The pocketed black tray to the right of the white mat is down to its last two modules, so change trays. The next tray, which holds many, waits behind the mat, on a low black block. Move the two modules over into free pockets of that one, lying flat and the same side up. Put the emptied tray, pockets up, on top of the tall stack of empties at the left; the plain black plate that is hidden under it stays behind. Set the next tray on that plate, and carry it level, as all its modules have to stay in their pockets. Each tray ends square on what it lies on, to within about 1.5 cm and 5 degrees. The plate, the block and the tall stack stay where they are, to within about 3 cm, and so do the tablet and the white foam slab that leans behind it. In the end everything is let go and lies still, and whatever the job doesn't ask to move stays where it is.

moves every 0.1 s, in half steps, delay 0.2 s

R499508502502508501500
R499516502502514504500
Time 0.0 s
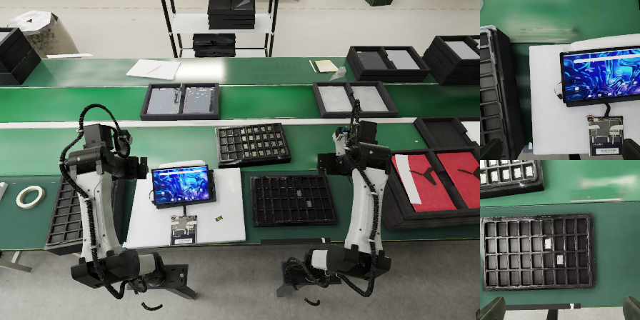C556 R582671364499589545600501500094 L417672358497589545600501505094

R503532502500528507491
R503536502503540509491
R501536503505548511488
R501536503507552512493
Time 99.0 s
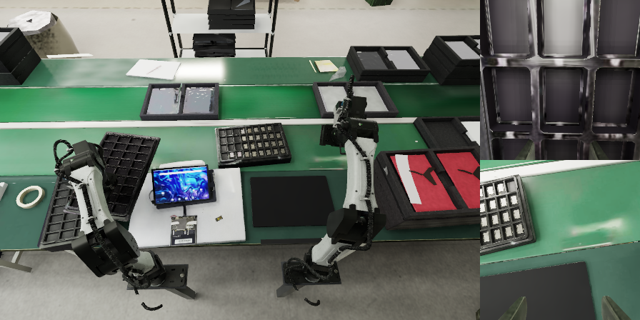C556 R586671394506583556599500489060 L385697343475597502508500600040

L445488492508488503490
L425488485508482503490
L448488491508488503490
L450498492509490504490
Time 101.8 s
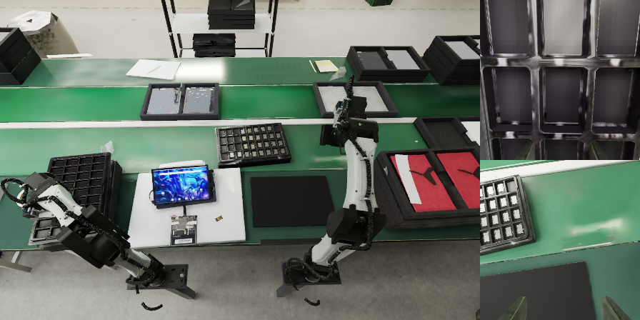C556 R586671394506583556599500489060 L355713330469595497481497598040

L501490503
L499488504505498503490
L499488504505498503490
L499488504505498503490
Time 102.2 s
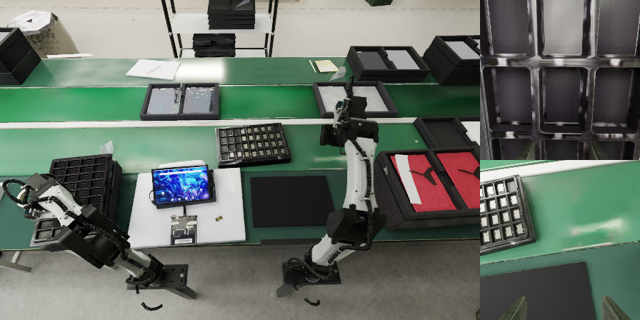C556 R586671394506583556599500489060 L356714329469595497481497598040

L499488504505500503490
L499488504505500503490
L499488504505500503490
L499488504505500503490
L499488504
L501490503
L501494503
hold
L502502504
L502502504
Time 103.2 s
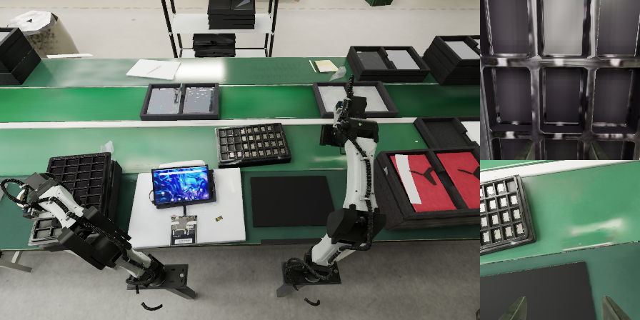C556 R586671394506583556599500489060 L356712329467595498481495598040

L502502504
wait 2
L501508503502500497490
L501512503503502492490
L499524502500502490490
L499536502496502488490
L498534499493502488490
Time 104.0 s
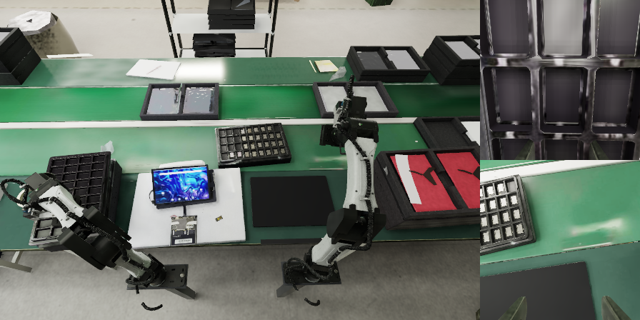C556 R586671394506583556599500489060 L356712330468595500481494598040

L497544498492502487490
L498546496490502486490
L498542496492502487490
L498540496492502487490
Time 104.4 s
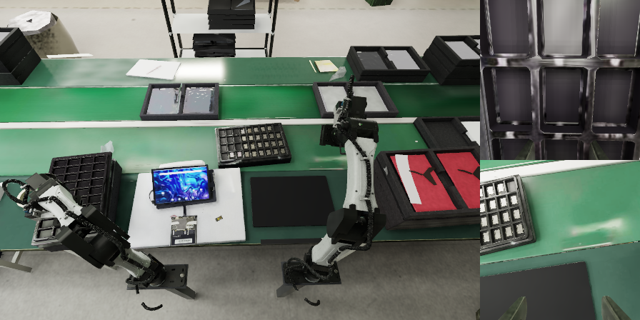C556 R586671394506583556599500489060 L356715330471596499481496598040

L498540496492502487490
L499540494492502487490
L499538494492502487490
L499536494493502488490
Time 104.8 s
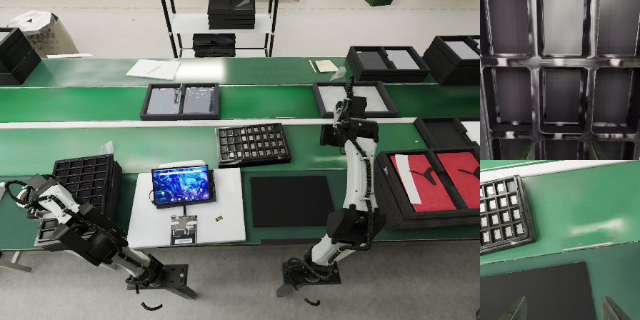C556 R586671394506583556599500489060 L356718331474596497481498598040

L499532494492502490490
L499532494492502490490
L500530493494500491490
L500528493494502491490
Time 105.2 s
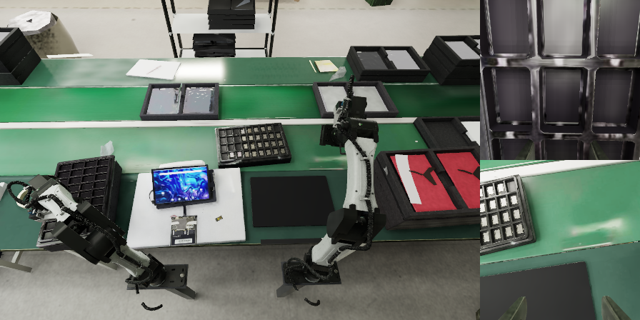C556 R586671394506583556599500489060 L356719331475597496481499598040

L500526493494502491490
L500526493494502491490
L500526493494502491490
L500526493494502491490
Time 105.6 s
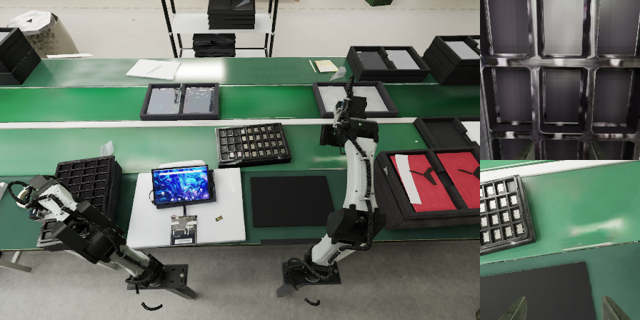C556 R586671394506583556599500489060 L356720331475597496481499598040

L500526493494502491490
L500526493494502491490
L503522492494502491490
L503520492496500492490
L503520492496500492490
L504510493496500492519
